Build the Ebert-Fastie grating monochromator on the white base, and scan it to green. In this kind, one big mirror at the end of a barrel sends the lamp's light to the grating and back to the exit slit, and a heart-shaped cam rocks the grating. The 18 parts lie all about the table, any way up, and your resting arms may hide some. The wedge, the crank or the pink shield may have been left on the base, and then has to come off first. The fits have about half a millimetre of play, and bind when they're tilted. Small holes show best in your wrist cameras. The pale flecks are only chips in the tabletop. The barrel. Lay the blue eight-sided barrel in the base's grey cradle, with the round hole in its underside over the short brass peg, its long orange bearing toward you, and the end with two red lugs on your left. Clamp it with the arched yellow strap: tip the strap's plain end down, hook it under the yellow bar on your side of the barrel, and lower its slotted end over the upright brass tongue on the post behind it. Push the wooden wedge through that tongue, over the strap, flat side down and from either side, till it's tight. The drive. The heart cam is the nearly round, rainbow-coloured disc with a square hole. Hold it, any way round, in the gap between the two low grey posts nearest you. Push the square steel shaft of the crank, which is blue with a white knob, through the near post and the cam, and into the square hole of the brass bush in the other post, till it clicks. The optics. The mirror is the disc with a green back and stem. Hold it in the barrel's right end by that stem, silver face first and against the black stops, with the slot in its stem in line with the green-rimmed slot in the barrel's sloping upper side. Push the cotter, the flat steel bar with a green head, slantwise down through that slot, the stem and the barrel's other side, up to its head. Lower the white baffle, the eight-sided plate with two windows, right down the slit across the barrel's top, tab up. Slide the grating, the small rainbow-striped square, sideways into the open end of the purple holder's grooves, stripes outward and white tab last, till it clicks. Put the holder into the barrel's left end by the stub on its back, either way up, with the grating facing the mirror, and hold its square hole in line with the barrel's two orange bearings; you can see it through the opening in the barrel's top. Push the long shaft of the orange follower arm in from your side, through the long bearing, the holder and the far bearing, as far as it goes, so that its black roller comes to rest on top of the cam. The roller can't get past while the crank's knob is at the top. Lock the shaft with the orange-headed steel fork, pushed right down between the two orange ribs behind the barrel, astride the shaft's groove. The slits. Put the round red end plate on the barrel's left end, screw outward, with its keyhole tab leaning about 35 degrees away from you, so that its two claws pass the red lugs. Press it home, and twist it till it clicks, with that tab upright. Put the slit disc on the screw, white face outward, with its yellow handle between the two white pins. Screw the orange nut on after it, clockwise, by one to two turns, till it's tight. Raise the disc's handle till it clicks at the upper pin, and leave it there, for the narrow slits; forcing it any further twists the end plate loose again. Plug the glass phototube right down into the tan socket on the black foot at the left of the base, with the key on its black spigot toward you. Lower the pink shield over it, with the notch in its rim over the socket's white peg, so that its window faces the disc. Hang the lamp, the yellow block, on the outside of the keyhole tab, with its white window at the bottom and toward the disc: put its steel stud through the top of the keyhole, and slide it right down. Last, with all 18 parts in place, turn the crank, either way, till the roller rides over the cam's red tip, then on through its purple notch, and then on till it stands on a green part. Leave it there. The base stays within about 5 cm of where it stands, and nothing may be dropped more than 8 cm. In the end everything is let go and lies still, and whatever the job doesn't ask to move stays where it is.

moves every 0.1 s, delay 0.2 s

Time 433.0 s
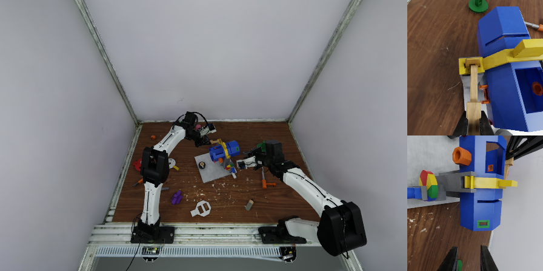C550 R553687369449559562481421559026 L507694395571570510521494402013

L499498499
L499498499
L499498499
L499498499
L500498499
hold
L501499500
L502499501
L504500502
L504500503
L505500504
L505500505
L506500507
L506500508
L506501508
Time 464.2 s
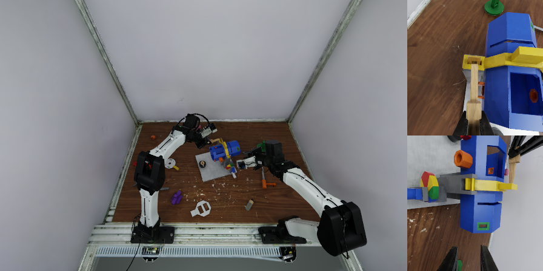C550 R553687369449559562481421559026 L507690393565572526537500407013

L504510505
L503509505
L503509505
L503509505
L503509505
L503509505
L503509505
L502508504
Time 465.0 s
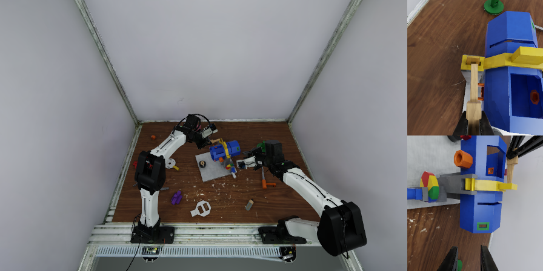C550 R553687369449559562481421559026 L508691393565572525537500407013

L501504503
hold
hold
hold
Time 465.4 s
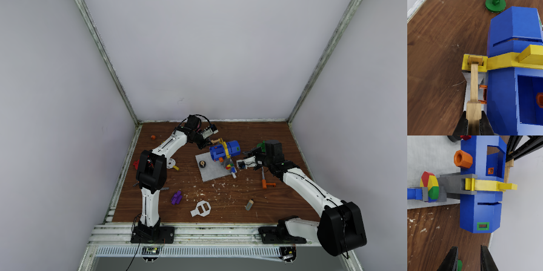C550 R553687369449559562481421559026 L508694394564572525537500407013

L501500501
L502501501501500499490
L503501502501501499490
L504502501501502499490
L504503500
L505503501501503499490
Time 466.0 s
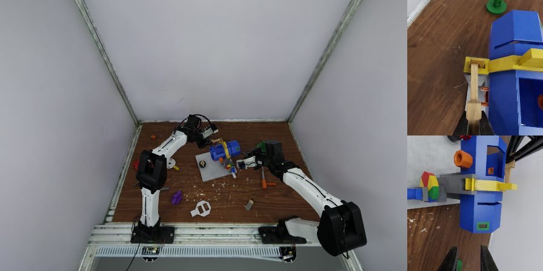C550 R553687369449559562481421559026 L509693395564572526537501407013

L506503501501504499490
L507503502501505499490
L508503503501506499490
L509502503501507498490
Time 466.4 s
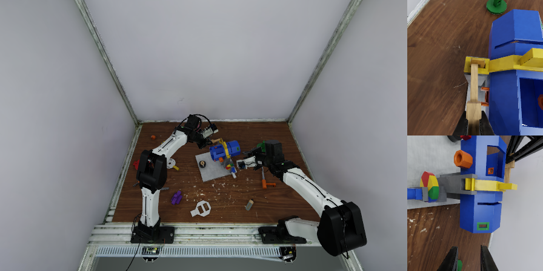C550 R553687369449559562481421559026 L509693395564572526537500407013

L509501502501506498490
L509502501502505497490
L509502501502504497490
L509502501502504497490
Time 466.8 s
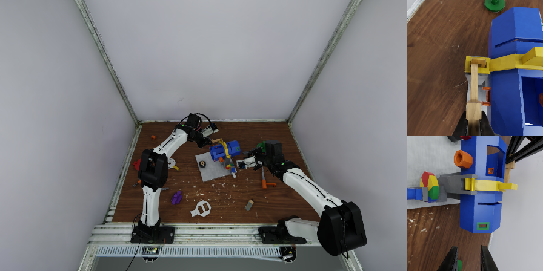C550 R553687369449559562481421559026 L508693396564573523535500406013

L509502501502504497490
L509502501502504497490
L509501501502504497490
L509502501502504497490
L509501501502504497490
L509501501502503497490
L509501501502503497490
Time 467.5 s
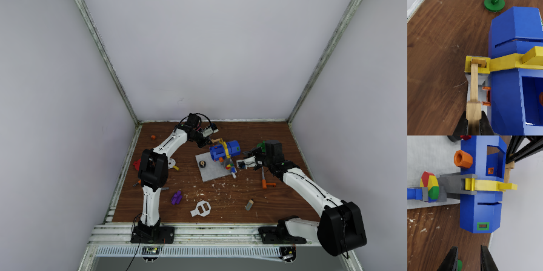C550 R553687369449559562481421559026 L508693396564573523534500406013

L509501501502503497490
L509501501502503497490
L507501499502501497490
L505501497503498497490
L503502494503496497490
L503498494503496497490
L503496495502497498490
L503496495
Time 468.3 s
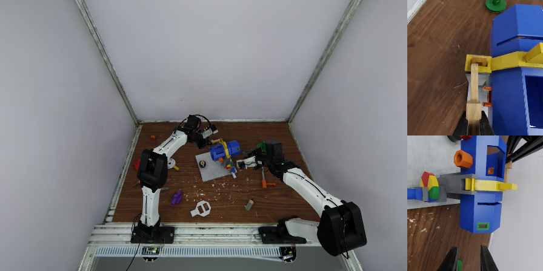C550 R553687369449559562481421559026 L508695396565571525536501407013

L503496495
L503496495
L503496495
L503495495
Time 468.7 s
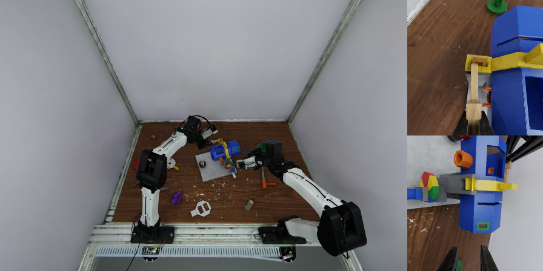C550 R553687369449559562481421559026 L508695395566571526537500407013

L503496496
L502496496
L502495496
L503495496
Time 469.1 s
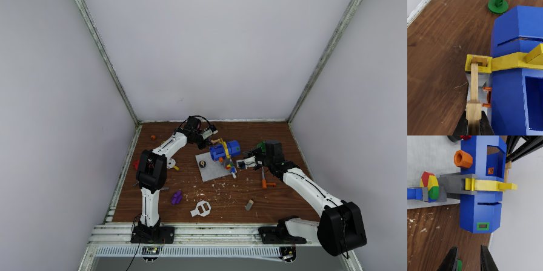C550 R553687369449559562481421559026 L509695395565571527538501408013

L503496496
L502496496
L502496496
L503495496
L503496496
L503495495
L503495495
L503495495
L503495495
L503495495
L503496495
L503496495
L502496495
L503496495
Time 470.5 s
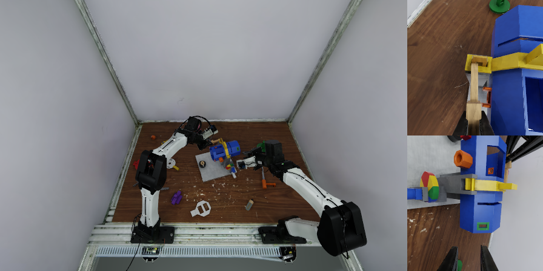C550 R553687369449559562481421559026 L509695395564571529539502408013

L503496496
L502496496
L502496495
L502496496
L502496496
L502496496
L503496495
L502496495
L502496495
L503496494
L503496494
L503496494
L503496495
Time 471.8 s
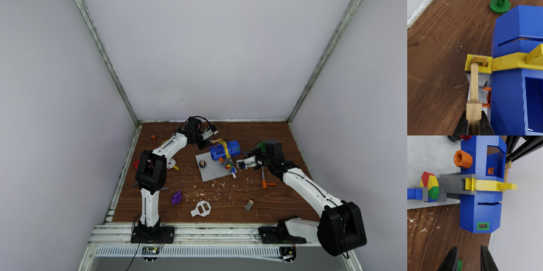C550 R553687369449559562481421559026 L509695395564571529539502408013

L503496495
L502496495
L502496495
L502496495
L502496496
L502496496
L502496496
L502496496
L502496496
L502496496
L502497497
L501497498
L500498499
